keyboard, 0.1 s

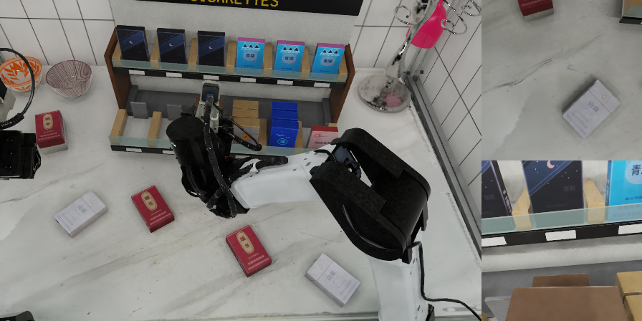R -37 571 542, 3 17 99, 99 9 -4, 49. L -343 523 373, -3 87 49, 100 1 5, 71. Camera 742, 4 80 59, 100 -5 0

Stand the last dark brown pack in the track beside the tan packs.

R> f7 l1 x11
